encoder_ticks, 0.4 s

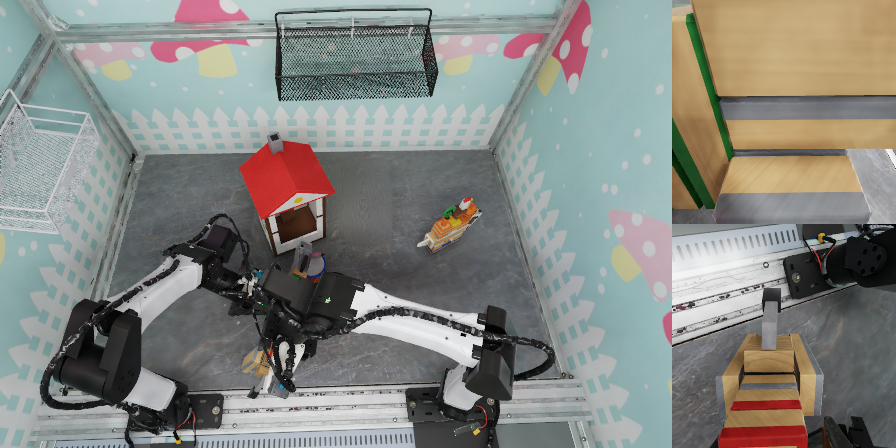R joints 69 93 88 -59 -19 -95, 82 74 201, -18 48 -86, 23 87 44, 47. L joints -20 89 53 -49 55 79, 199 86 112, -24 -78 -57, -97 24 9, 30. Camera -105 -27 986, 51 -3 -86, -3 -100 2
2837,3111,3045,1372,1829,966,47,1820,3060,2647,1486,2676,2948,30

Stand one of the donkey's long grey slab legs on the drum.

2813,3099,3116,1295,1817,939,48,1820,3058,2647,1486,2681,2948,0
